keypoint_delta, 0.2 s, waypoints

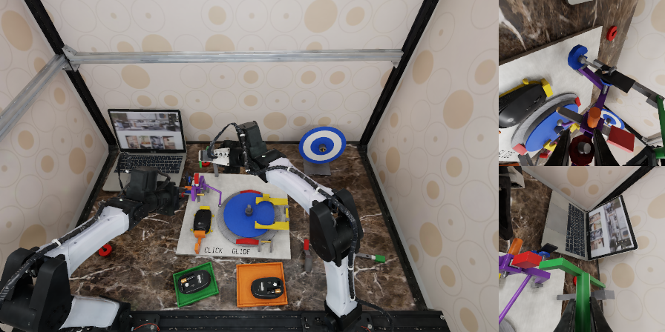R -115 644 584, -77 47 43, 3 -65 76, 15. L -219 731 497, 44 65 62, 3 -70 72, 24. Camera 879, 0 76 65, 100 0 0

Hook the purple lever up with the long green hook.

R503491502498491509498495501 L499472526503517484503506486
